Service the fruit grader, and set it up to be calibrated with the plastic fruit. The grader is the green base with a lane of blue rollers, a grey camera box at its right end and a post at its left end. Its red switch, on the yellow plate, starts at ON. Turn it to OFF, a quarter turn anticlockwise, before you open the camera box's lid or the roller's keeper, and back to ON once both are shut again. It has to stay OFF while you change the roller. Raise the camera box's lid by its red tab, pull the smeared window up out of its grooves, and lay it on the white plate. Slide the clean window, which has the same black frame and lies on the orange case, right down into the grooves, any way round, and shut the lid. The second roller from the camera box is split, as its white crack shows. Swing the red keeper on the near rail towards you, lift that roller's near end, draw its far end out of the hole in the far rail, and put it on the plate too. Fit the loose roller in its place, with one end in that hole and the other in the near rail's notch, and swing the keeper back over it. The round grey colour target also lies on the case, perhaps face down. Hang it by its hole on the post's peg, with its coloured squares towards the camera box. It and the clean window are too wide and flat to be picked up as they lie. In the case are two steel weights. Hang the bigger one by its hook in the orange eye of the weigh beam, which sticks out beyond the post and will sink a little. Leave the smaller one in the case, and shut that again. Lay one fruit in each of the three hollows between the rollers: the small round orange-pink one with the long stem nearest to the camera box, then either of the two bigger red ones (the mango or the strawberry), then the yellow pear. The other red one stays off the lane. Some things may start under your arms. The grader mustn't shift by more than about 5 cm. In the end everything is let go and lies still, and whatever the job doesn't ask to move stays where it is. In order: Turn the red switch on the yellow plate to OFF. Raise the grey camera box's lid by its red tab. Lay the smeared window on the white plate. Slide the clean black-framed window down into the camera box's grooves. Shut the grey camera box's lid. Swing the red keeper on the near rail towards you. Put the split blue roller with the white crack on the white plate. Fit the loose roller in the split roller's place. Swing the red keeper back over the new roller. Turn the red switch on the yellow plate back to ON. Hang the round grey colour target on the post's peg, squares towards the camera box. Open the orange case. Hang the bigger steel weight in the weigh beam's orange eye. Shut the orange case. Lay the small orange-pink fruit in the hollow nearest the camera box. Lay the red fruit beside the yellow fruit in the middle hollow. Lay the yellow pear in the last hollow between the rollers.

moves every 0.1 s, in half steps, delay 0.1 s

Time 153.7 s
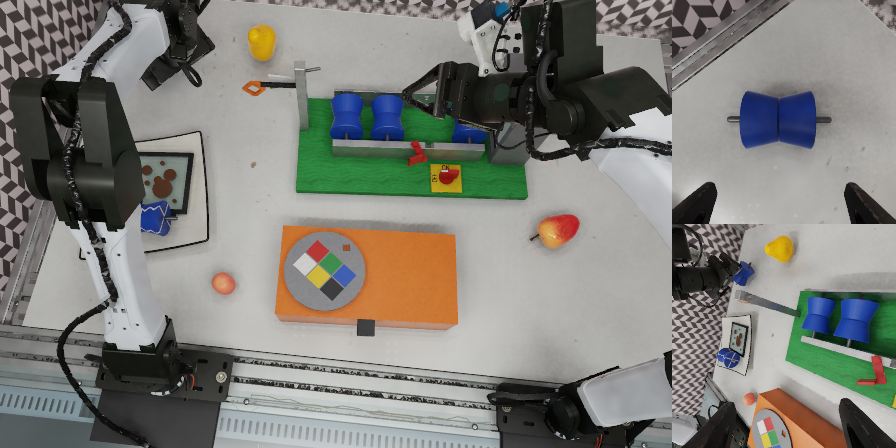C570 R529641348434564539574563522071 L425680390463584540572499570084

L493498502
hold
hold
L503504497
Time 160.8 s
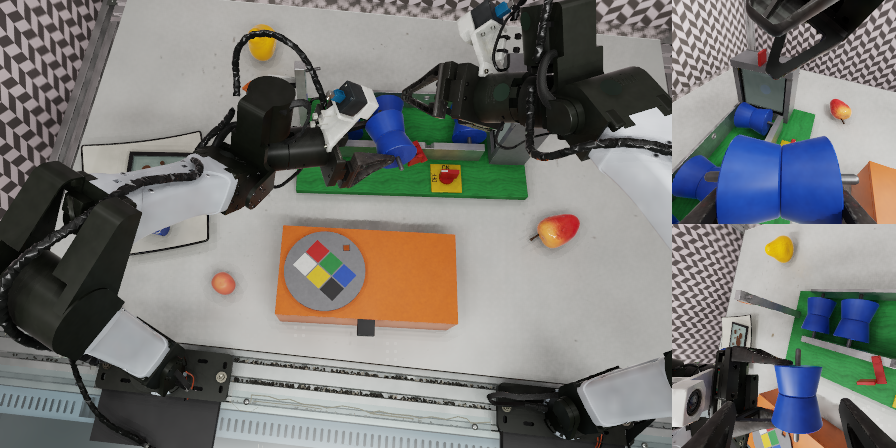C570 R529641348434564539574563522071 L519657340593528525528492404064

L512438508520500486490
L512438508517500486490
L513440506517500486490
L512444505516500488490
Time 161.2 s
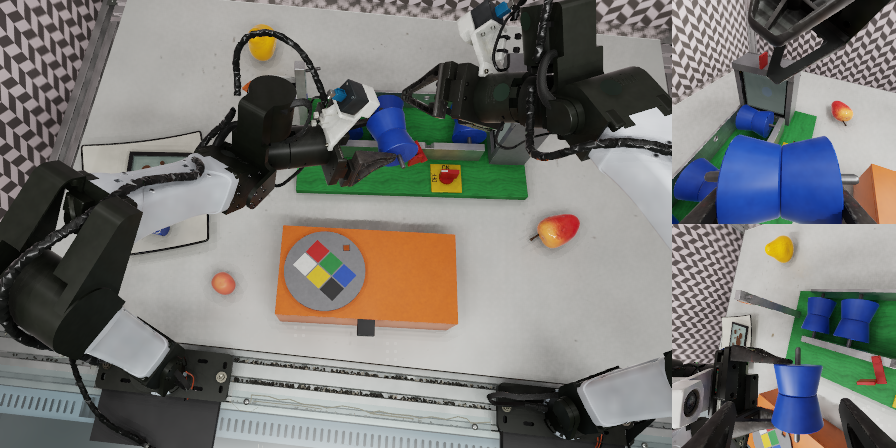C570 R529641348434564539574563522071 L520656341593526526528494404064

L509454502514502491490
L504468498509500492490
L500478497507500495490
L498484496
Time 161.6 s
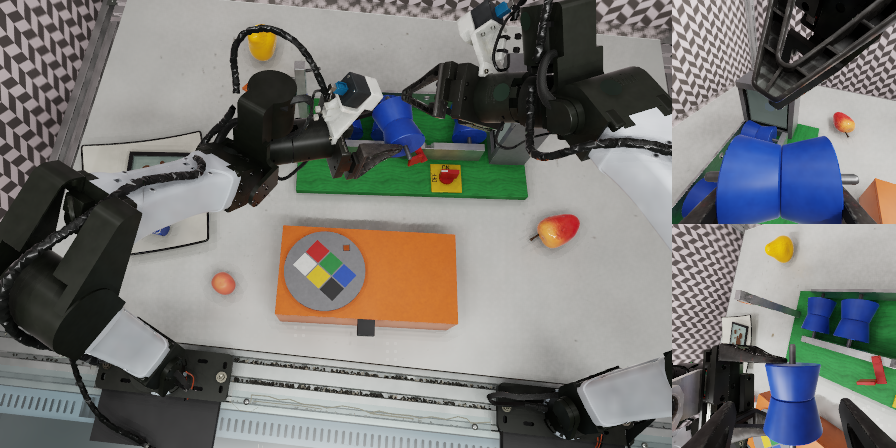C570 R529641348434564539574563522071 L521651342594521527528498404064

L498492496
hold
L498506499
L498508499
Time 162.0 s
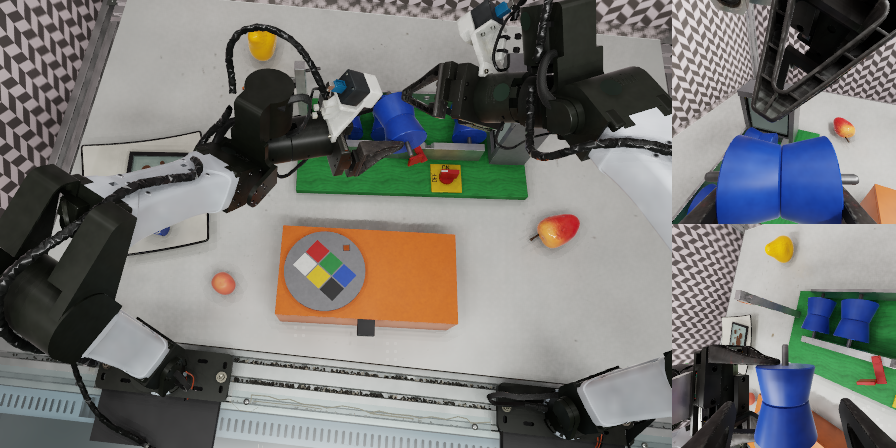C570 R529641348434564539574563522071 L521648342594519527528499404064

L498508499
L498508499
L498508499
L498508499
L498508499
L498508499
R486508501504506501500 L498508499
R475516502509510505500 L498508499
R469530499507512504500 L498508499
R464530492507510504500 L498506499
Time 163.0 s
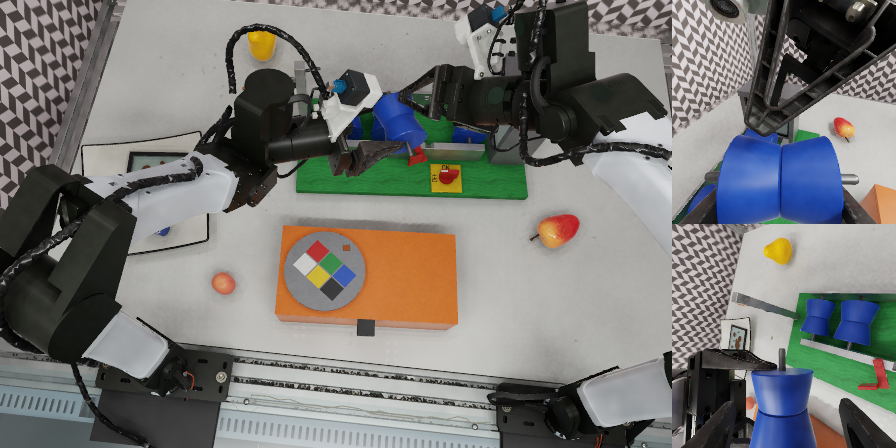C570 R527645348434564540574564521071 L521648342594519527528499404064

R469514496510508504500 L498506499
R473510498510506504500 L498506499
R479508497509506502500 L498504499
R481510494507504501500
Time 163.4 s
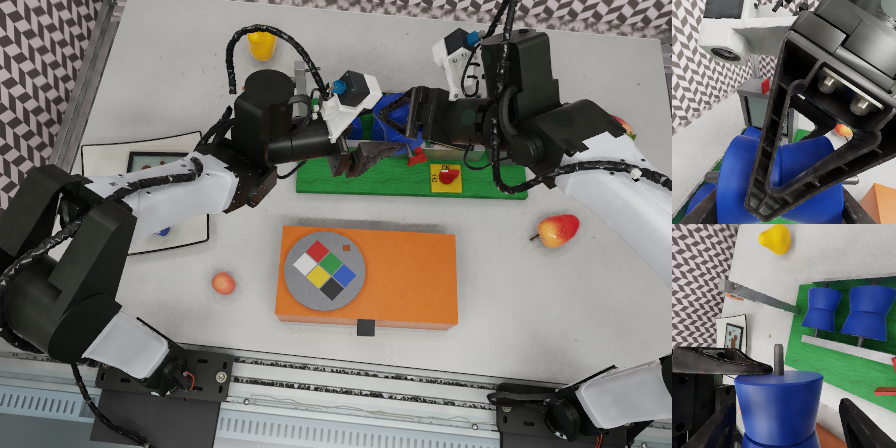C570 R522651347434563541574564520071 L521649342594519527528499404064

R488504495506504500500
R496500499504504501500
R500496500504506501500
hold
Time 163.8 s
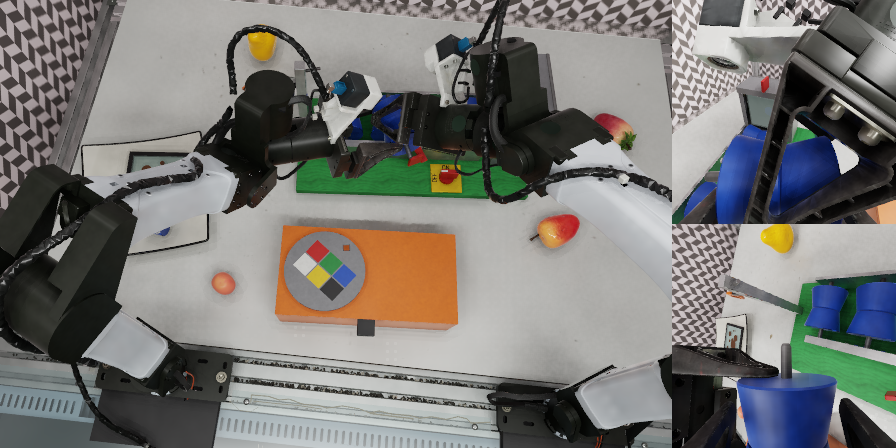C570 R520652346434562542574564521071 L521649342594520527528498404064

hold
R501494498
R501492498503502500460
R501490498503502500460
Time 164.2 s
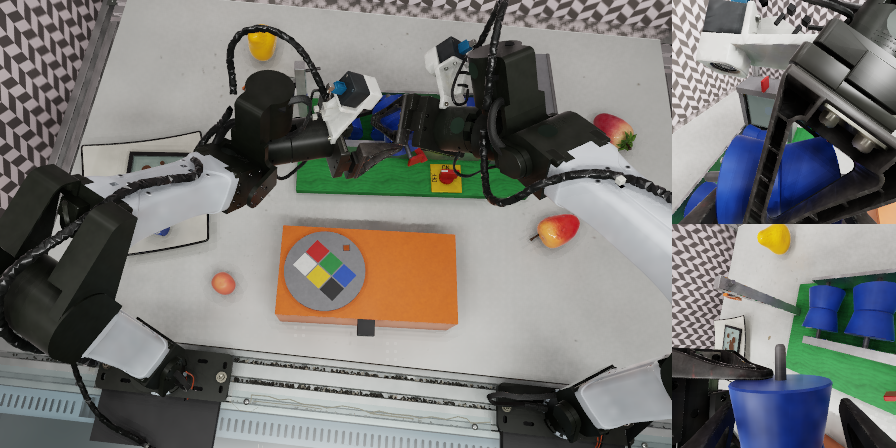C570 R520653346435562543574564520064 L521649342594520527528498404064

R504492498503502500460
R503492500503502500460
R503492500503500500460
R502494501
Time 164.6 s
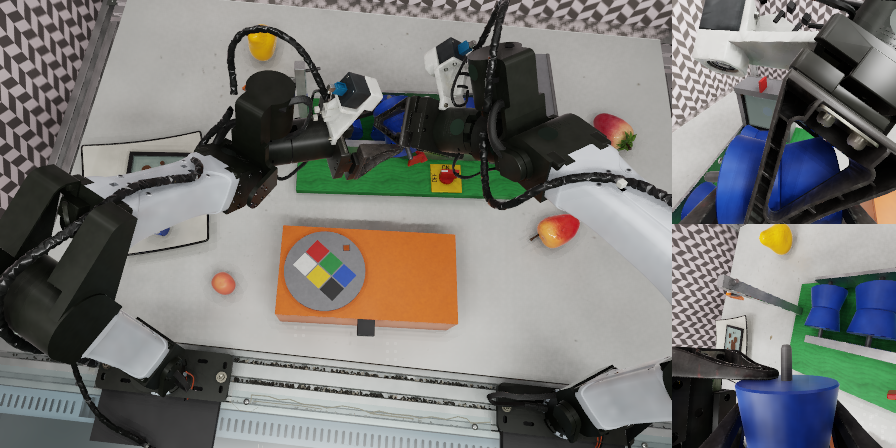C570 R520653345435562543574564520056 L522649341594520526527498404064

R502494501
R502496501
R502496501
R500496500
R498496499
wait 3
L500502500499500502525
L500502500499500502525
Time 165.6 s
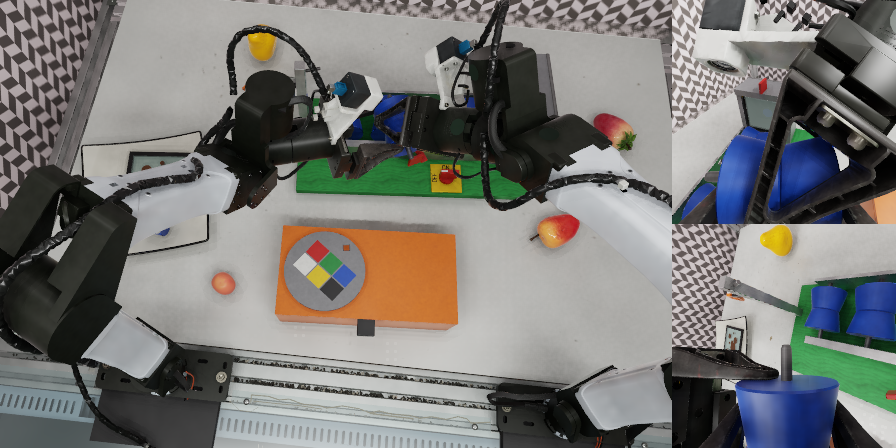C570 R520652346435562544574564520056 L522649341595519526527499404065

L502502501499500502522
L500504500
L502504501
L502504501
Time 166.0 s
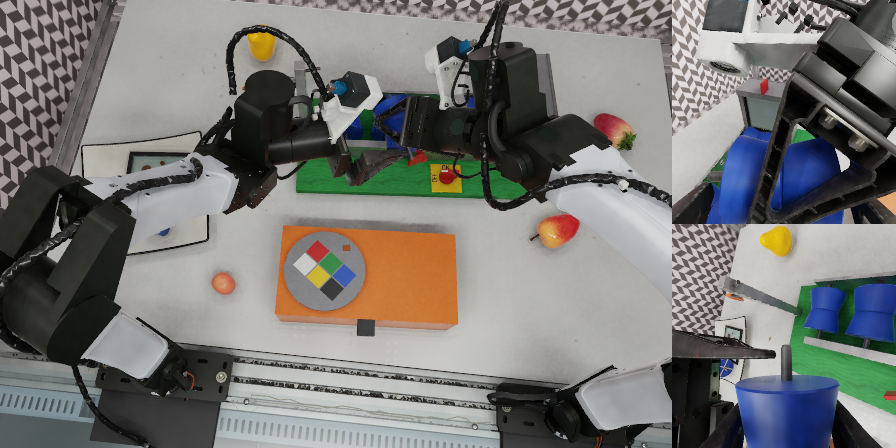C570 R520652346435562544575563521056 L521648341594519527527499404088

L480504493
L459502486496502502500
L442498478
L436504470495506503500
R525520508492506482490 L438506464493508505500
